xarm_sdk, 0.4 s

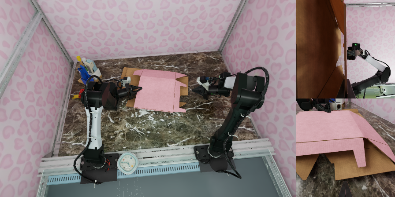R 363 -268 57, 35 84 -41, 93 -37 3, 0. L 411 63 55, 20 -98 0, 0 0 100, 2. Camera -164 39 869, 52 -2 -85, -8 -100 -3
right.set_servo_cartesian([362.8, -267.9, 57.1, 176.4, -65.8, 71.4])
right.set_gripper_position(0)
left.set_servo_cartesian([410.5, 62.7, 54.6, 90.0, -0.2, 11.7])
left.set_gripper_position(23)

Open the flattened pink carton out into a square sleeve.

right.set_servo_cartesian([369.3, -246.4, 41.6, 179.8, -66.2, 68.1])
left.set_servo_cartesian([410.3, 62.9, 54.7, 89.9, -0.3, 11.8])
left.set_gripper_position(0)
